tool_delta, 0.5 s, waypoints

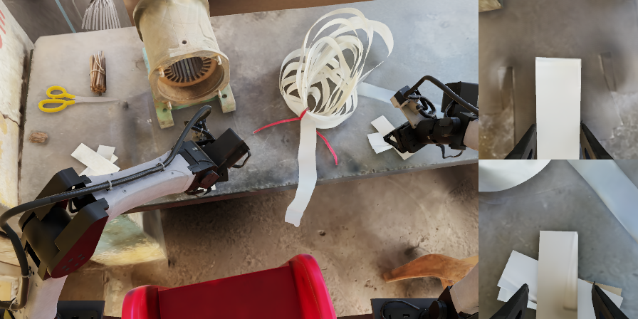R 408 840 456, -30 85 44, 84 1 55, 60. L -82 841 359, -9 89 46, 99 3 15, 42. Camera 866, 0 91 41, 100 0 0

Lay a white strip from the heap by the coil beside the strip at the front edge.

R488497505499497502499 L499500500500500500494
